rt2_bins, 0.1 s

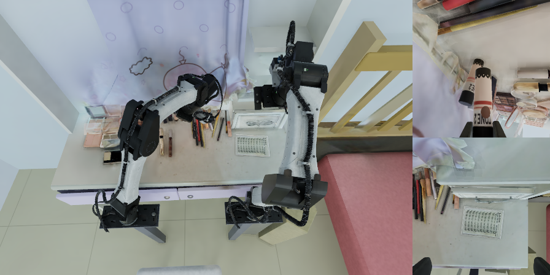R 278 -269 302, 48 1 -88, 2 -100 0, 94. L 391 44 108, 35 41 -85, -92 31 -23, 19. Camera -176 -39 835, 52 -3 -85, -3 -100 1

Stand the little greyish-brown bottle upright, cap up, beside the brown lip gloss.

0 128 128 128 128 128 128 0 128 129 126 129 129 126 215
